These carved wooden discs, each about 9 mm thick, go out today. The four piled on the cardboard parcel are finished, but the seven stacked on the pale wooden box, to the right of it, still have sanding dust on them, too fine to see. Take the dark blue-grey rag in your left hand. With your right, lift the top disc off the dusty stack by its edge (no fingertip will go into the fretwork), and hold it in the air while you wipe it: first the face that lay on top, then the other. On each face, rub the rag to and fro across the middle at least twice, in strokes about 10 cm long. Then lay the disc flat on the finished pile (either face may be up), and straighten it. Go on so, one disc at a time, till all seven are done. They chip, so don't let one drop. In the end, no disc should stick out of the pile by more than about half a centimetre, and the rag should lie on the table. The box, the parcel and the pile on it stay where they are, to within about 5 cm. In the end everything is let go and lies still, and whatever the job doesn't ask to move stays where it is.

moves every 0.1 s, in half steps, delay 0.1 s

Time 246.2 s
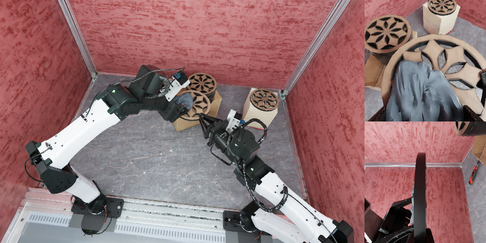C556 R518640355442500582500600501009 L499637363564563545557500418074

L551534533488500517490
R498504498 L566538544488500517490
R494504497496494500492 L566540544487500515490
R491504495496492500492 L566542536487500515490
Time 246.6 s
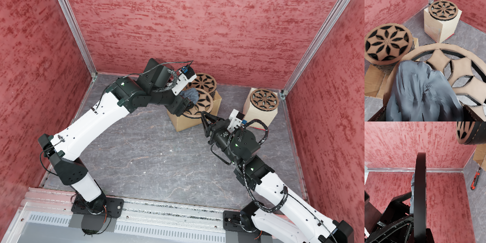C556 R519640356446499584500600501009 L509636371564563544557500418074

R489504495498492500492 L568544536487500515490
R489506495498492498492 L570546535487500515490
R492506497 L568546538487498515490
R496506498 L518548502487498515490
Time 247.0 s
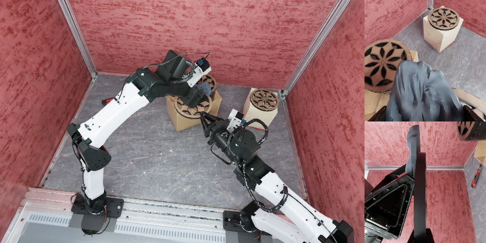C556 R518639355443499582499600501009 L521636380564563544556500417074

R500506500 L467550469487498515490
R500504500 L428548441487498515490
R506488501506504501492 L415528430491498511490
R513482505508508501492 L415524432491498511490
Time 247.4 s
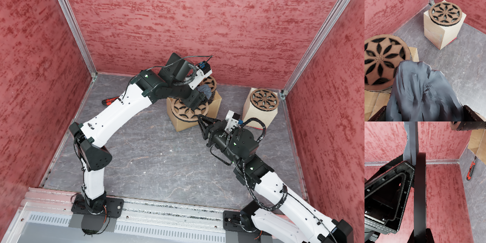C556 R516642354440503580500600497009 L515639375562565543557500418073

R513486505508508501492 L420528437493500511490
R511488505506508499492 L422530441491500511490
R510492503504508500492 L418532442491500513490
R508494503502506502492 L416530442489500513490
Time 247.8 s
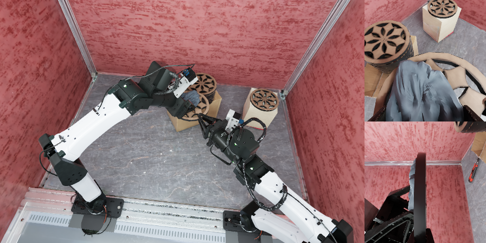C556 R517641355441501581501600500009 L504638366563564544557500418073

R504496500 L425508449489500515490
L435486454489502515490
R498506498 L444470457487502515490
R504518524494504499492 L439460454487500515490
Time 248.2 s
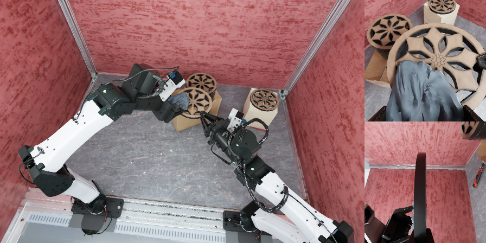C556 R519637355444495583498600504009 L495633361563564544557500418073

R509532549490506497492 L435456450489500513490
R511550569485510493492 L435458450489502513490
R501564556481504490492 L452480462491502511490
R499568556481502492492 L469498475491502511490
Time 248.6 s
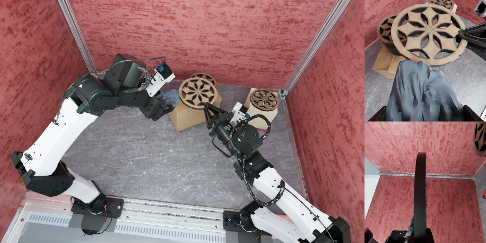C556 R522634363451491587496600508009 L487622355562565544558500419073

R504566566481504492492 L487518485491502511490
R505566570481506494492 L493514489493502509490
R505574574481506494492 L495508494494502505490
R505576574481506494492 L498504496
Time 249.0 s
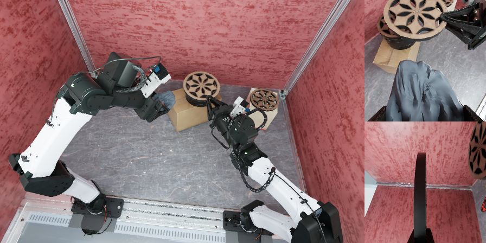C556 R525637373457491590497600508009 L485623353560568542558499418073

R507572570481506494492 L500504498
R507578572482506496492 L502504498
R506582566483506496492
R506586564482506496492
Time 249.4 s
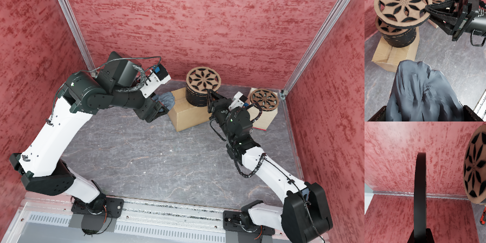C556 R527640384463491593497600508009 L485624353559570541557499418073

R504580544482504496492
R501576530482502496492
R500576522483500496492
R500584522482498496492
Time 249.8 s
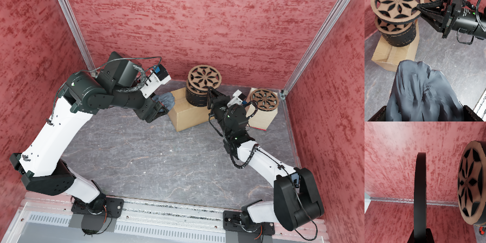C556 R528643390467490594497600510009 L485624353559570540557499418073

R500592522479498494492
R498594518477498494492
R495594515475496494492
R495598513475496492492
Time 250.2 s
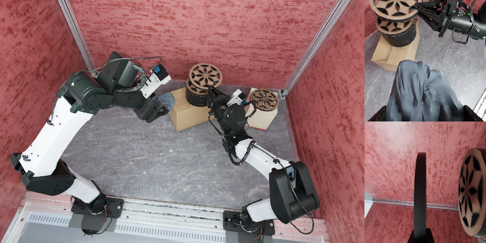C556 R529645393468488594497599512009 L485624353559570540557499418073

R497602512473496493492
R497604512473496493492
R495602509471496493492
R494600505471494493492
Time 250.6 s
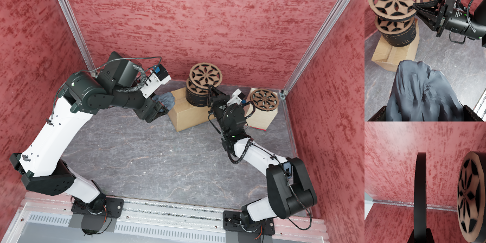C556 R530646394469487594496599513009 L485624353559570540557499418073

R494596503471494493492
R494598503471494493492
R492600503469494491492
R492600503469494491492
